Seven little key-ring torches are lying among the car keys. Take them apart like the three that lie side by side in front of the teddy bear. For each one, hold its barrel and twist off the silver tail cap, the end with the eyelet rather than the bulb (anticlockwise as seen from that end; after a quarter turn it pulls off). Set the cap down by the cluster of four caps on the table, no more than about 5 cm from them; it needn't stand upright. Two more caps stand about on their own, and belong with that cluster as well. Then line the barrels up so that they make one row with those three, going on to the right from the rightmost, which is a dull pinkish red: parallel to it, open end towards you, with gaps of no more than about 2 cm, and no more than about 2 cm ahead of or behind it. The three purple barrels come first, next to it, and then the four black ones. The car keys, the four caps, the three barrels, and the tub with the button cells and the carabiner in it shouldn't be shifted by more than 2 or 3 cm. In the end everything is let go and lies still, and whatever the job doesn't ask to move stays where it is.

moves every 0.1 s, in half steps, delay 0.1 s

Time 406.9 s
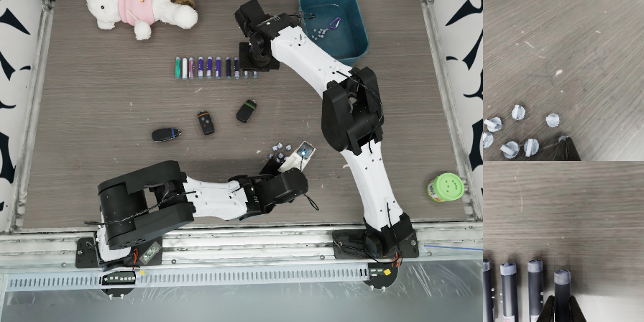C573 R511711386490595531599509504013 L537712314550563560576501435002

R501516503 L488520497
R502514501 L486520496497500505499
R503514499 L485520493497500505499
R504514498 L485522493496500507499
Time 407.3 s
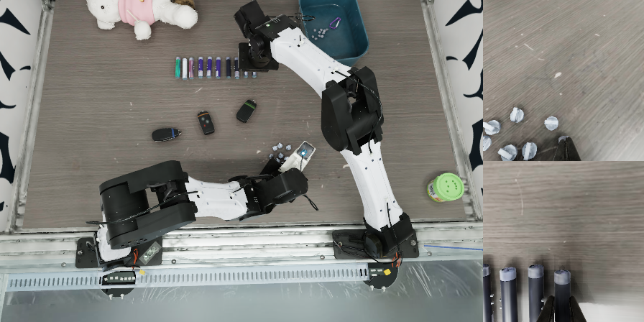C573 R511712387489594532599510504013 L538712314550562560576501435002

R504514498 L485520493496500507499
R504514498 L484520495497500508499
R504514498 L485520493497500508499
R504514498 L484520495496500507499
R505514496 L484520495496500507499
R505514496 L486520496496500507499
R504514498 L485520493496500507499
R504512498 L485520493497500508499
R504512498 L485520493496500507499
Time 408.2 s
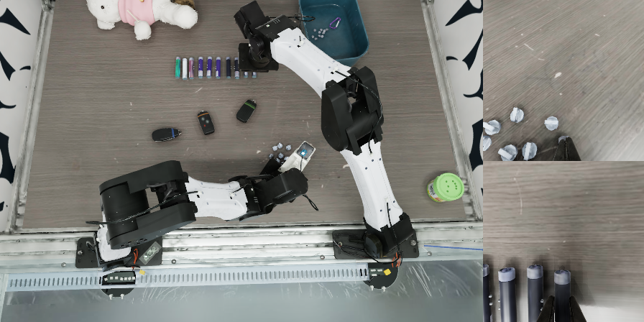C573 R511712386489594532599510504013 L538712314550562560576501435002

R504512498 L484520495496500507499
R504512498 L486520496496500507499
R504512498 L485520493497500508499
R504512498 L485522493496500507499
R503508499 L485520493496500507499
R504508498 L484520495496500507499
R503508495 L484520495497500508499
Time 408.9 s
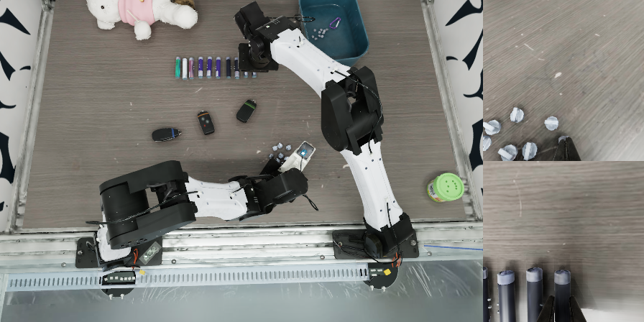C573 R511713387489594533599510504013 L538712314550562560576501435002

R503508495 L484520495497500508499
R503508495 L485520493496500507499
R504508493 L484522495496500507499
R504508493 L484522495496500507499
R503500495498502499514 L489506495498500503518
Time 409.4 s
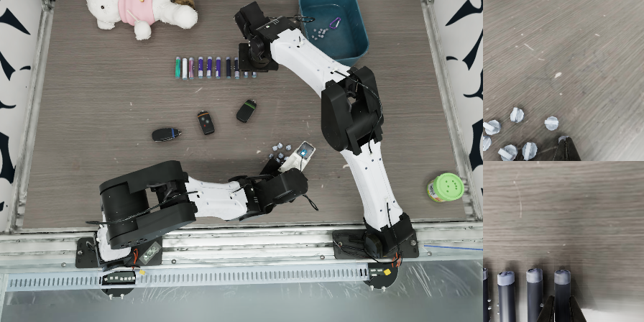C573 R511713387489594533599510504013 L538712314550562560576501435002

R503492495500502500508 L492492495500500500518
R501462498505502503505 L495474497500500496514
R499432502510502506500 L497456501501500491500
R495404504514500511500 L499434502504500486500
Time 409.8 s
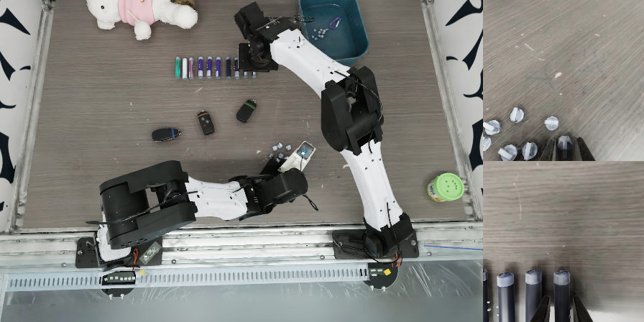C573 R511713387490594534599509504020 L538712314551562560576501435019

R493376507517500514500 L502414501505500482500
R492376509519500515500 L500420500504500483500
R493392507516500512500 L498438499503500488500
R498408503511504509500 L492452497502498494500
